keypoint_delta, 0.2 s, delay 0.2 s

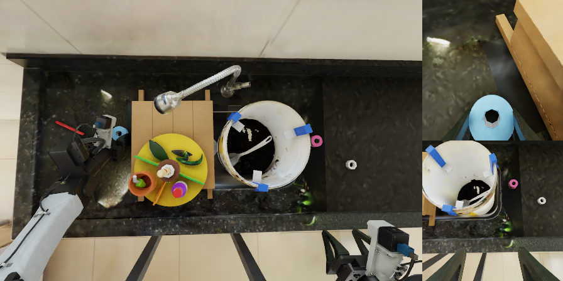R 312 431 -168, 0 82 57, 100 0 0, 68. L -260 674 75, 23 73 65, 95 -2 -31, 48. Camera 692, 6 99 8, 100 -6 0

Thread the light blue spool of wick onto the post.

R500500500505501500496500500 L487393501458492523541488497
